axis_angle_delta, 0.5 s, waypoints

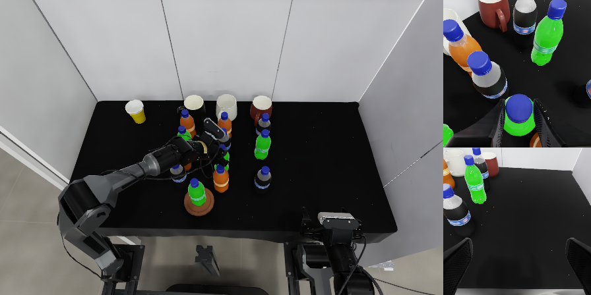R 96 -319 199, 88 -5 -48, -3 -100 5, 99. L 331 -30 160, 47 -48 -75, -71 -70 0, 28. Camera -126 -47 912, 52 2 -85, 0 -100 -2

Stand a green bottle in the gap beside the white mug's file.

left position: 0.3 -0.2 1.1; rotation: -0.53 -0.85 -0.01 1.8; gripper: 1.2
